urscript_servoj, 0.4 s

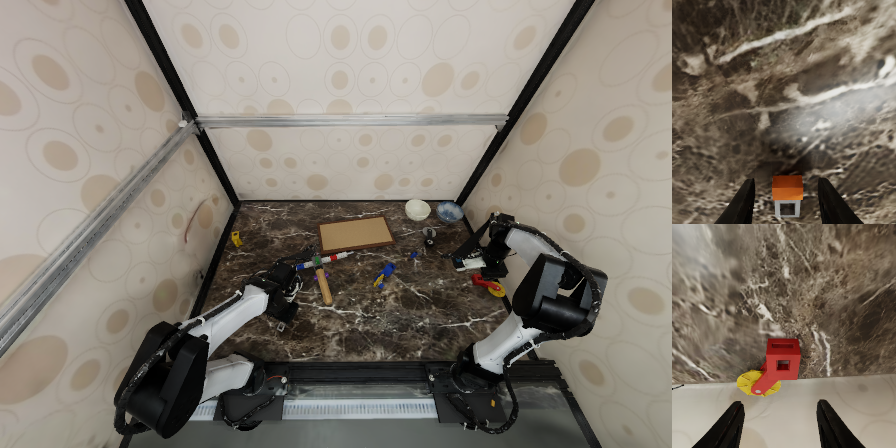R joints -23 104 76 -57 12 -109, 305 -470 85, -1 -22 -98, 100 -9 1, 50. L joints -21 75 34 -44 0 5, 183 232 29, 7 -4 -100, -44 -90 1, 46. Camera -55 64 799, 63 -1 -77, -1 -100 0
servoj([-0.3988, 1.8089, 1.3203, -0.9963, 0.2168, -1.9041]) # right
rq_move(120) # right
servoj([-0.3723, 1.3099, 0.5868, -0.7683, 0.0068, 0.0814]) # left
rq_move(131) # left

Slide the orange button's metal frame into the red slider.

rq_move(121) # right
servoj([-0.3747, 1.3385, 0.5471, -0.7249, 0.0017, 0.0780]) # left
